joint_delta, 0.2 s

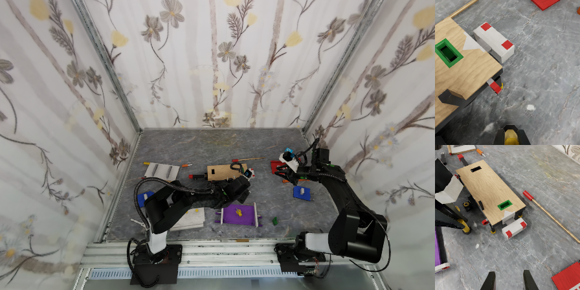R joints -12 77 55 -43 -51 -60, 308 -236 176, 41 71 -57, 87 -50 1, 24. L joints -58 107 59 3 -13 -14, 278 -81 62, 54 -48 -69, -66 -75 0, 12. Camera -127 63 893, 64 -2 -77, -1 -100 1

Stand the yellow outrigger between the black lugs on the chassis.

R500500500500500500499 L505519492513507502488
